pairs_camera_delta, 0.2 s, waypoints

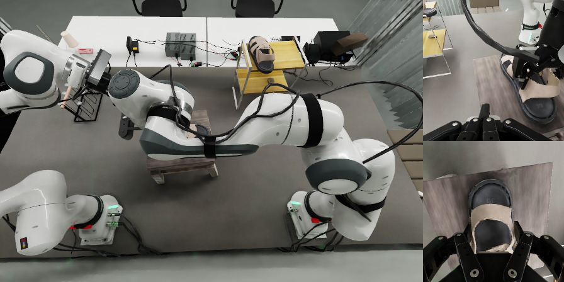R -192 -24 668, -4 26 96, 0 -96 26, 70. L -278 -163 645, 76 32 56, -9 91 -40, 1. Camera 932, 2 -40 -92

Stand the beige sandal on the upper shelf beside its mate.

R: position x=+20 y=-18 z=-28 rotation rx=-0.4 ry=-0.2 rz=+0.0 grip=-25 | L: position x=+0 y=+0 z=+0 rotation rx=-0.2 ry=-0.1 rz=+0.1 grip=-1
